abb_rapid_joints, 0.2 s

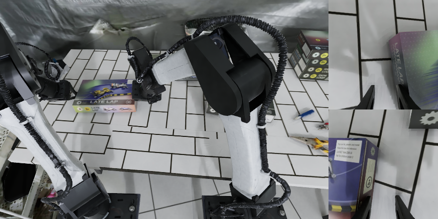R joints 39 118 74 -14 3 32, 391 111 21, 46 30 -84, 16 -95 -26, 34. L joints 38 117 78 -37 30 37, 384 387 28, 48 -26 -84, -11 -97 24, 33. Camera -107 3 549, 63 3 -77, 3 -100 -2
T_ROB_R: MoveAbsJ [38.6,117.7,74.3,-13.8,2.8,32.3], vmax, fine, tool0;
T_ROB_R: g_MoveTo 34.1;
T_ROB_L: MoveAbsJ [38.4,117.3,78.5,-36.9,29.8,37.3], vmax, fine, tool0;
T_ROB_L: g_MoveTo 33.3;

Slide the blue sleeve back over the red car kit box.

T_ROB_R: MoveAbsJ [39.3,118.0,74.5,-8.5,-2.6,32.3], vmax, fine, tool0;
T_ROB_R: g_MoveTo 34.4;
T_ROB_L: MoveAbsJ [36.5,118.4,77.4,-39.4,32.0,36.8], vmax, fine, tool0;
T_ROB_L: g_MoveTo 33.7;
